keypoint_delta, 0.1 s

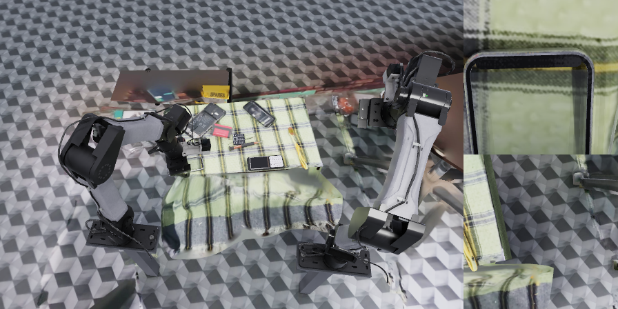R 371 692 524, 7 86 51, 99 -2 -11, 92. L -158 998 560, 22 97 2, 22 -3 -97, 73. Camera 1015, 0 86 52, 100 0 0

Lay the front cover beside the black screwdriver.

L501506500505500503499496511
